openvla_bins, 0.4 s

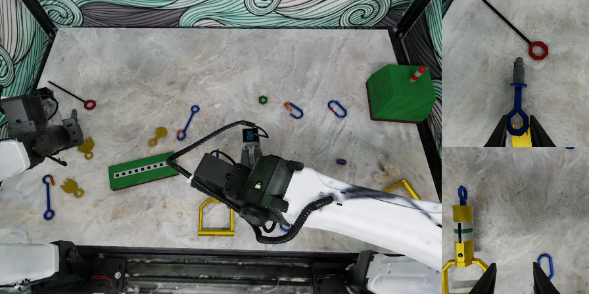R 71 78 606, 10 0 100, 99 -6 -10, 39. L -393 -41 747, -12 -20 97, 96 -26 6, 25. Camera 698, -2 -42 -91

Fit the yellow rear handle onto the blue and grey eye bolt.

162 124 118 118 134 122 105 148 123 127 133 143 151 0
